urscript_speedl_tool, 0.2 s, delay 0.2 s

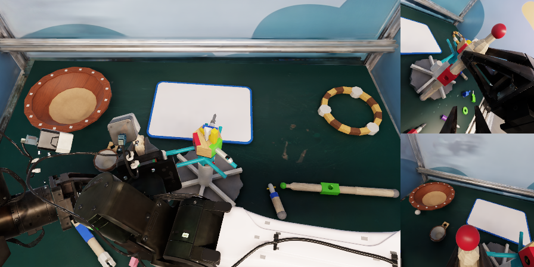R -98 441 257, -22 31 92, 96 -10 26, 18. L -148 469 201, 86 24 45, 47 -71 -52, 23. Camera 703, 1 84 54, 100 -1 0

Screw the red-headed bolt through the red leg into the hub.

speedl(in_tool([-0.002, 0.046, 0.000, -0.01, -0.04, -0.01]), a=5) # right
rq_move(255) # right
speedl(in_tool([0.000, 0.000, 0.000, 0.00, 0.00, 0.00]), a=5) # left
rq_move(194) # left
